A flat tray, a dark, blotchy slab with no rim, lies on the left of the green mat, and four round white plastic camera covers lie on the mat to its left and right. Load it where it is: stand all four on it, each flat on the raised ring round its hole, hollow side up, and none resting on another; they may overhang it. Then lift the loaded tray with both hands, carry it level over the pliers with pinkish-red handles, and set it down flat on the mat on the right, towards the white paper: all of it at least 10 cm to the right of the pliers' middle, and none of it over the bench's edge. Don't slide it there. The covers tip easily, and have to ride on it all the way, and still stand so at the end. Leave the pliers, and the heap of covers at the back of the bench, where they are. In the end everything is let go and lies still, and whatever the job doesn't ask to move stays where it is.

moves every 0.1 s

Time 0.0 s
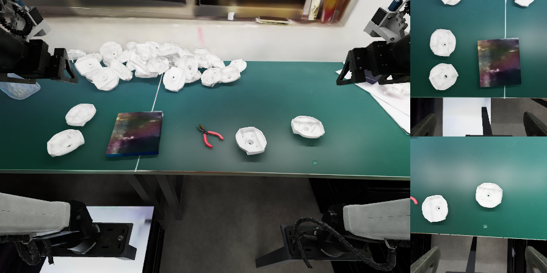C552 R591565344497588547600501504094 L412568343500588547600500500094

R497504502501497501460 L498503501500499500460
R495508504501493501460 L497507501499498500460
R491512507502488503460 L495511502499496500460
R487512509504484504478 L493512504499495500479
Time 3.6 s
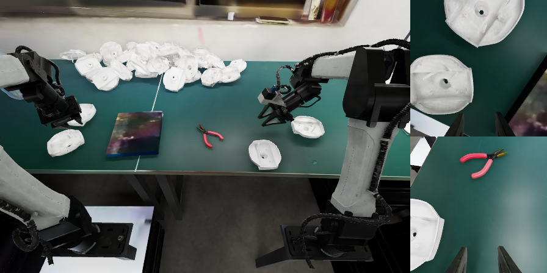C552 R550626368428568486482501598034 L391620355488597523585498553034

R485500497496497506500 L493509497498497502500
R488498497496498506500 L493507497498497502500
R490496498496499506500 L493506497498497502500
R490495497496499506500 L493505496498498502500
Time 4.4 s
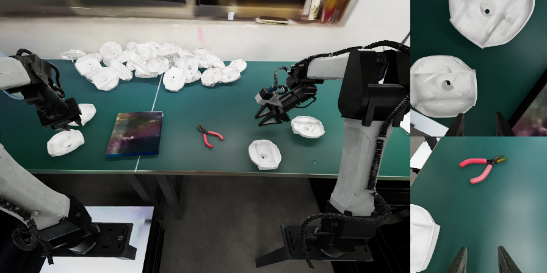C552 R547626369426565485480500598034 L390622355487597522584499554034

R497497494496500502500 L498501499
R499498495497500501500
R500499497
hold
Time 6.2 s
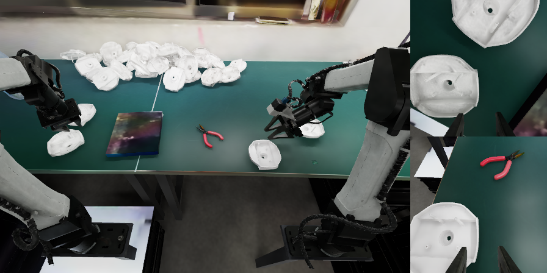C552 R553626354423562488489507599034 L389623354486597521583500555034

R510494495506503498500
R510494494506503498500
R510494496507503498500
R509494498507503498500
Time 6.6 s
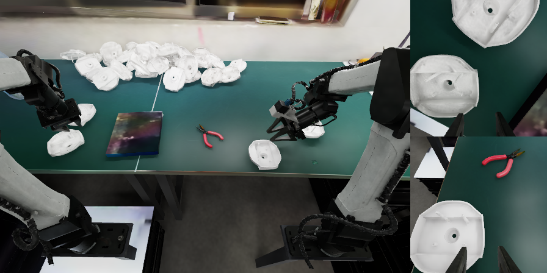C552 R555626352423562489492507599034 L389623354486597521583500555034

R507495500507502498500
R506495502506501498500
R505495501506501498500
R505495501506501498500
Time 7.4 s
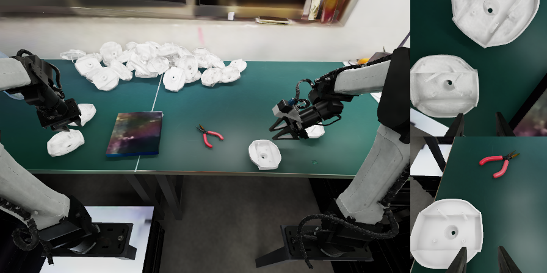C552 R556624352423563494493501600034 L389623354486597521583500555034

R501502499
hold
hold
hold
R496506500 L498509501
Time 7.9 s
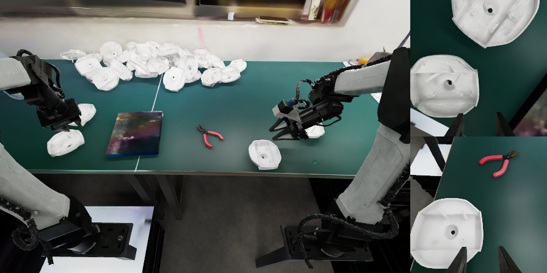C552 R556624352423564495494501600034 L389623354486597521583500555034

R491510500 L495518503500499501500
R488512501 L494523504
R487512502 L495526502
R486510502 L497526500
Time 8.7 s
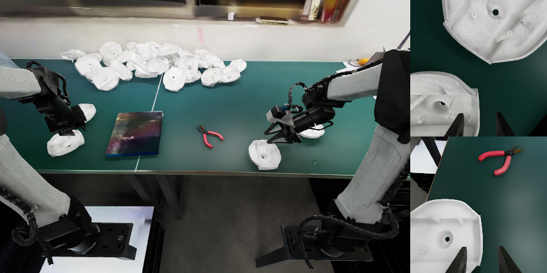C552 R553629352424565496494499600034 L386633358485597521583500556034

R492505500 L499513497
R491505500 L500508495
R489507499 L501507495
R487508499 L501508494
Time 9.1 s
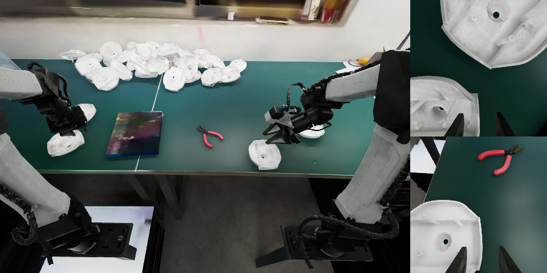C552 R552630352424565496494499600034 L386634358485596522583500556034

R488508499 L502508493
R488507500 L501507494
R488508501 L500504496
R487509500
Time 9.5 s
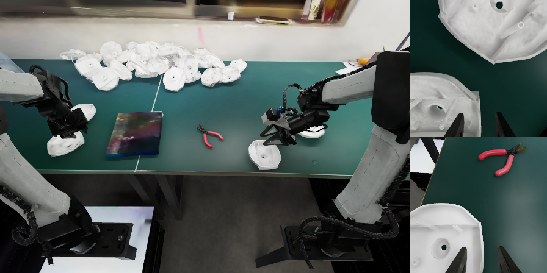C552 R550632352424565496494499600034 L387635357485597521583500556034

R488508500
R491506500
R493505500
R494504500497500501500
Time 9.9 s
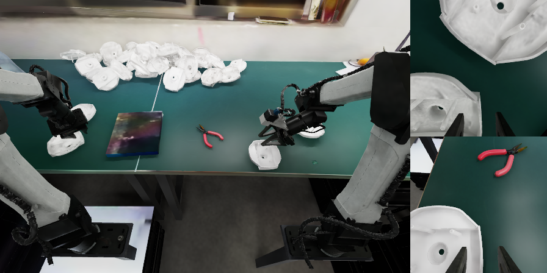C552 R549632352424565496494498600034 L386636357485597521583501556034

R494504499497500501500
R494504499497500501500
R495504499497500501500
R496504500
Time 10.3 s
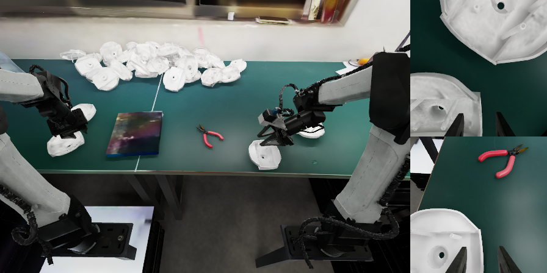C552 R547633352424565495494500600034 L386636357485597521583501556034

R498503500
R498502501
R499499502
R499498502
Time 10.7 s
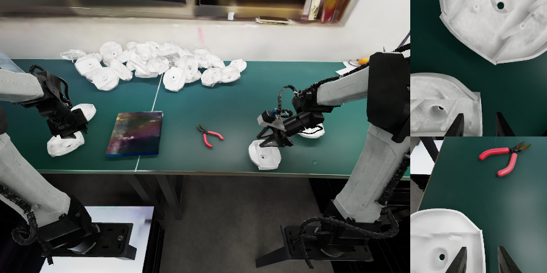C552 R547634351424565494494502600034 L386636357485597521583501556034

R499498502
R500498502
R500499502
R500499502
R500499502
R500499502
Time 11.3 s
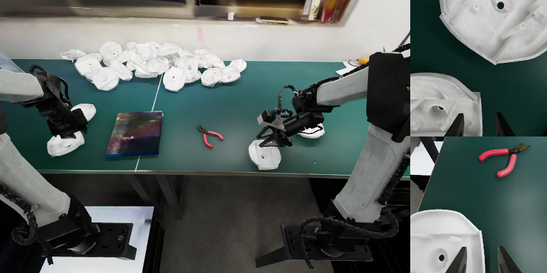C552 R547634352424564494494501600034 L386636357485597521583501556034

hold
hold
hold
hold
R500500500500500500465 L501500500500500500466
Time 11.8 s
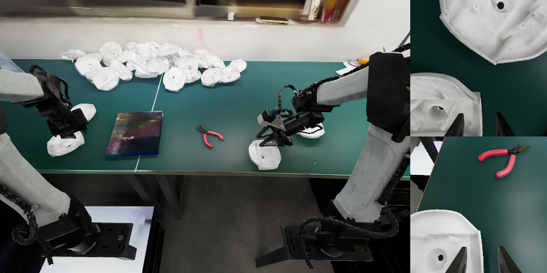C552 R547633352424564495494501600024 L386636357485597521583501556024

R500500500500500500465 L501500500500500500466
R500499500500500500487 L501500500500500500487
R500500500500500500495
R500500500500500500495
R500500500500500500495
R500489500
R500478500
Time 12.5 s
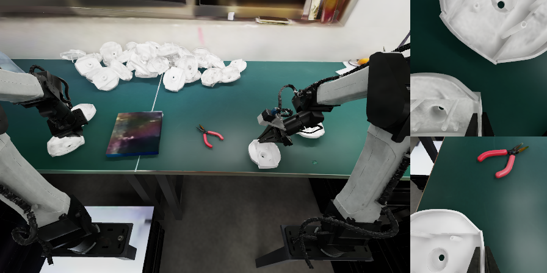C552 R547633353424564495494501600005 L386636357485597521583501556005

R490468503500503500495
R480461505499506500495
R481465503499506500495
R475470510500510500495
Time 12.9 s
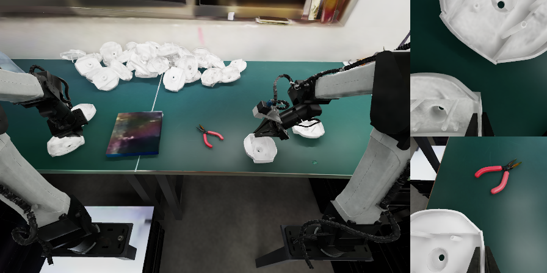C552 R541626354424565496496502600005 L386636357485597521583501556005

R472478516500514501495
R465480521501517501495
R475485516502514500495
R476489518502516499495
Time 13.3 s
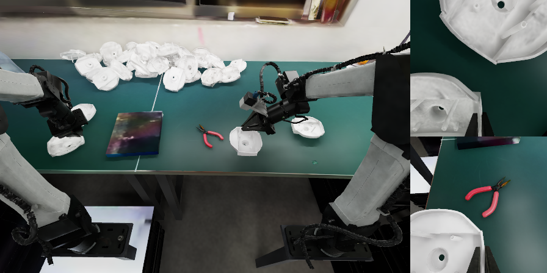C552 R530621357423563502505504600005 L386636357485597521583501556005

R475492521502518499495
R468492524503519498495
R474490522504517499495
R475487527505518499495
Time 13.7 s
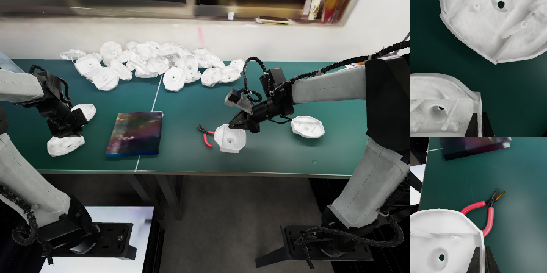C552 R520622360424565508516507598005 L386636357485597521583501556005

R475488530505520499495
R469488532506521499495
R473488529506518500495
R473487534507519500495
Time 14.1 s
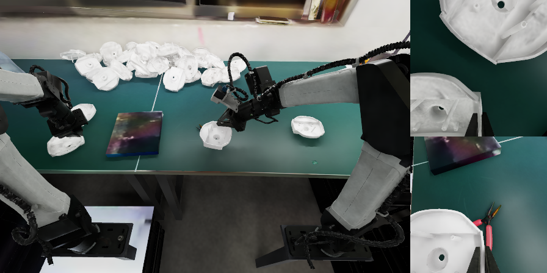C552 R510621363427566516528508596005 L386636357485597521583501556005

R472488540507521500495
R466487542507523500495
R471487536507519501495
R472486537508520501495
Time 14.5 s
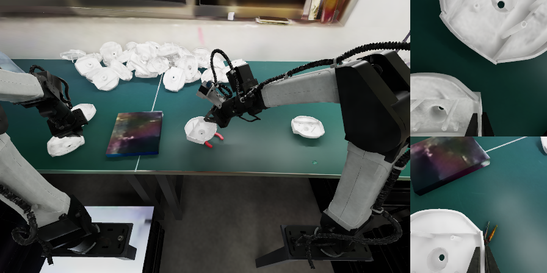C552 R500621368430567524539508592005 L386636357485597521583501556005

R472485540508522501495
R466485542508523501495
R472484536508519502495
R474484536508520502495
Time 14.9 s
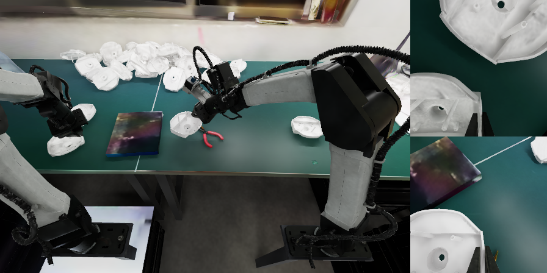C552 R488620374435569533551507585005 L386636357485597521583501556005

R474484538508522502495
R468484540508523502495
R474487532507520502495
R476491530505520501495
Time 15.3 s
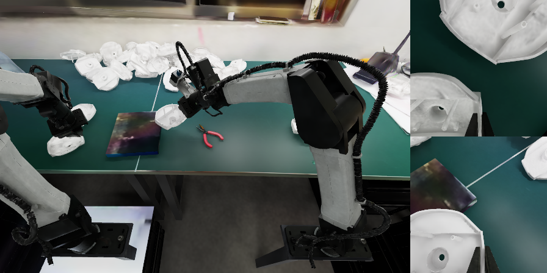C552 R476618381439567543562505579005 L386636357485597521583501556005

R477493532504522500495
R473493535505523500495
R480494529505520500495
R487503523504518499495
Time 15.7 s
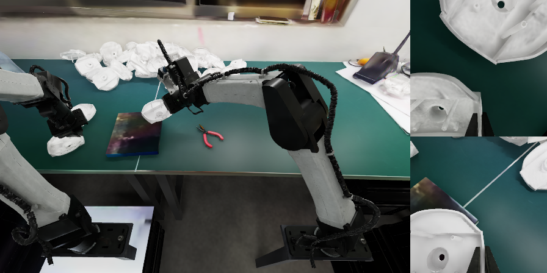C552 R465619386445566551571505570005 L386636357485597521583501556005

R494509522504517499495
R497511523505516500495
R498510521505514500495
R497504519506512501495
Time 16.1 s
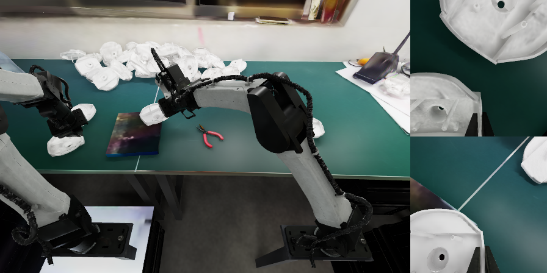C552 R463625388451569553576505565005 L386636357485597521583501556005

R496497519507511501495
R497494519507510502495
R499492518507509502495
R502494516507509501495
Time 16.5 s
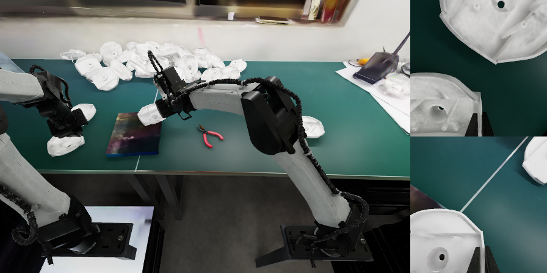C552 R461627390452568555578505562005 L386636357485597521583501556005

R503496515506508501495
R503496514506507501495
R503496514507507501495
R503495514507507501495
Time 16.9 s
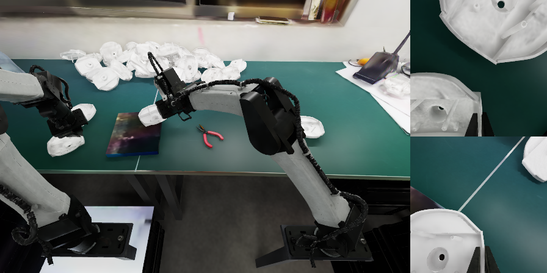C552 R461628390453569555579505561005 L386636357485597521583501556005

R503497514507507501495
R502496514507507502495
R503496514507507502495
R503496514507507501495
R503496514507506501495
R503496514507506501495
R502496513506506501495
R502497511505505501495
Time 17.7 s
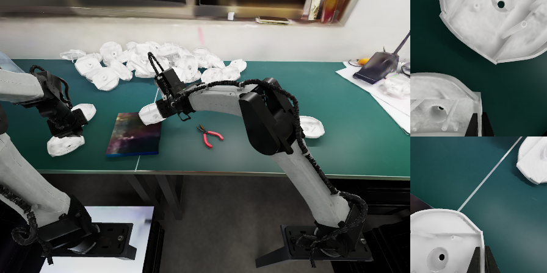C552 R461628391455567559581503559005 L386636357485597521583501556005

R501497508504503501495
R501498505503502501495
R500498502
hold
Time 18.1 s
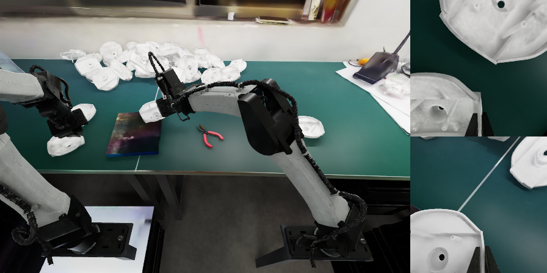C552 R461627394456564563583501556005 L386636357485597521583501556005

hold
R500501498
R500501498
R501501498
R501501498
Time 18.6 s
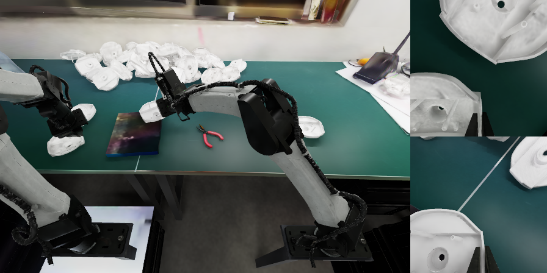C552 R462628394456564563583501556005 L386636357485597521583501556005

hold
R500499499
R500499499
R500499499
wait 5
R499492498
R498486498
R497480497500499500495
R496474497
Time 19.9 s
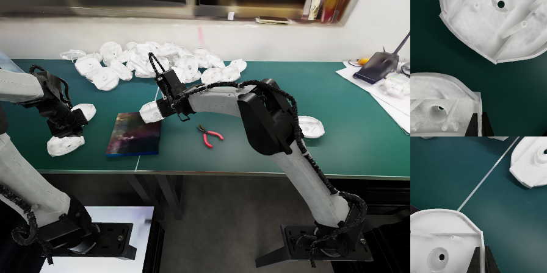C552 R462628394456564563583501556005 L386636357485597521583501556005

R495479497
R494484497
R492487498502498501495
R492489498502498501495
R492491497502498501495
R491494497502498501495
R491497497502498501495
R491499497502498501495
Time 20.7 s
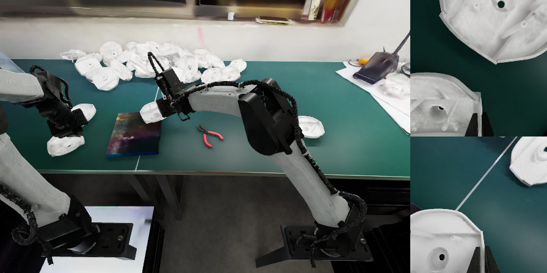C552 R462628393457566562583501556005 L386636357485597521583501556005

R490499497502498501495
R491499498502498501495
R493499500502498501495
R495499501502499501495
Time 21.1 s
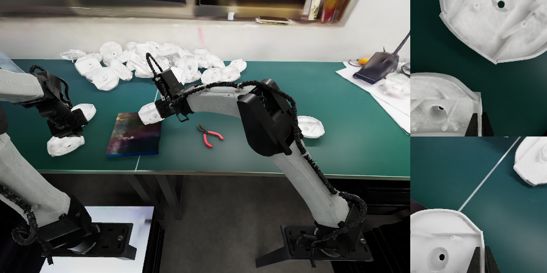C552 R461628392457566561582501557005 L386636357485597521583501556005

R495499501502499501495
R495499501502499501495
R495499501
R496500501
R497501500
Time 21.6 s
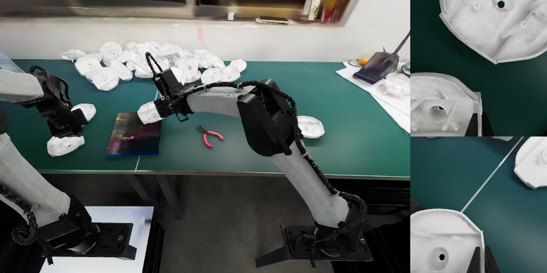C552 R460627392456565562582501557005 L386636357485597521583501556005

R498502500
R499502501
hold
hold
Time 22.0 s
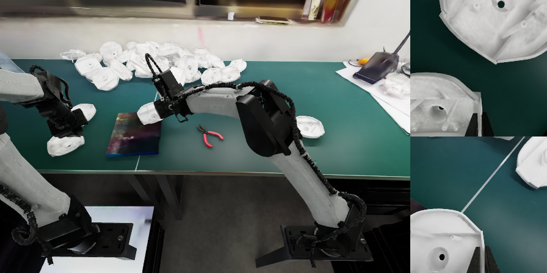C552 R460628392456565562582501558005 L386636357485597521583501556005

hold
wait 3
R500501501
R500502501
R500502500500500501521
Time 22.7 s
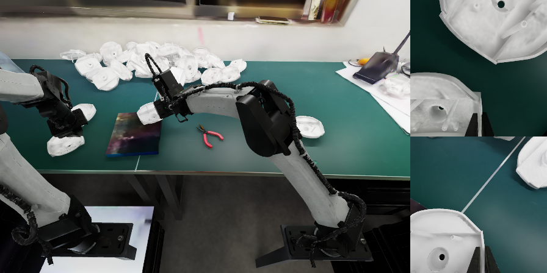C552 R459628392455565562582501558007 L386636357485597521583501556005

R500502500500500501521
R501502500500500500516
R501502500
R502502500
R502502500
R504492496 L500496500
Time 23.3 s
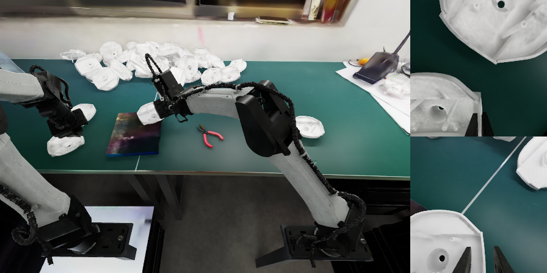C552 R459628392455564562582501558025 L386636357485597521583501556005

R507483492 L500492500
R516473487 L500488500
R524459483500502500500 L500484500
R519449487502502503500 L499483501
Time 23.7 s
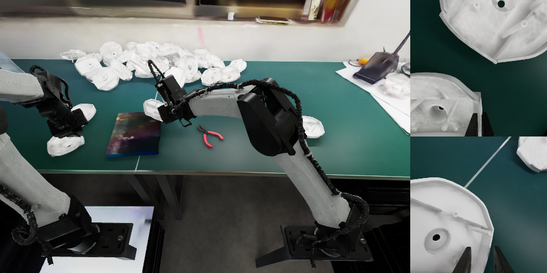C552 R464631388458569559582500558025 L386636356485597520583501556005

R523442491504503505500 L499480501
R532449491503505504500 L499476503
R542462489501506503500 L500473504
R546467491501507503500 L502473504503502501496
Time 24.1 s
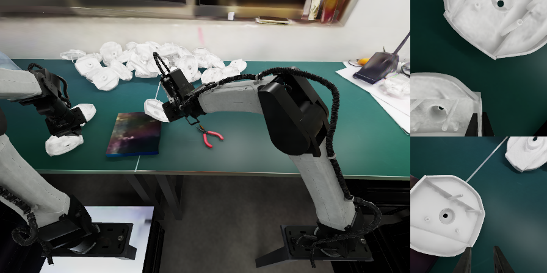C552 R471623382459569559582500557025 L387633356485597520583501556005

R550469497501509504500 L504474503502502501496
R552468499502510505500 L505475502502503501496
R538468502503509505500 L505478503502502501496
R537470500503509505512 L507478503502503501496
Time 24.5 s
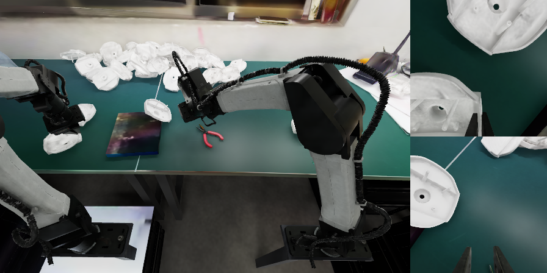C552 R485622380463570561585500552028 L388630355485597520583501555005

R539472498503509505512 L510478502502504501496
R549476494502509504507 L511478502501505501496
R541475499502509504500 L509479502502505501496
R540473500503509505500 L510481501501505501496
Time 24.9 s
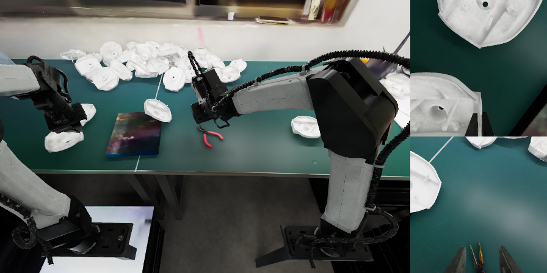C552 R497621378467571562588500547037 L390628355486597521585501553005

R540475498503509505500 L512481501501506501496
R548479493502509503500 L515481500501507501496
R539479497502508503500 L512482500501506501496
R539478497502508504500 L513484498501506501496
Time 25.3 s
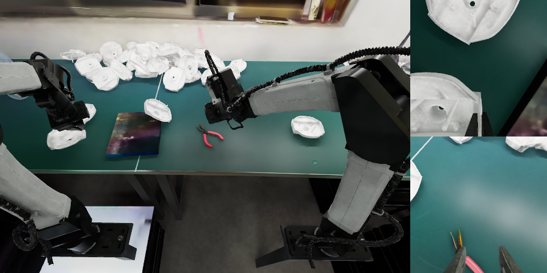C552 R508621376471572563591500542037 L394625355486596522587501549005

R541480495502508504500 L515486497500507501496
R548483491501508503500 L519487496500508501496
R538482494502507503500 L516489495500507501496
R537482494502506503500 L515491492499507500496
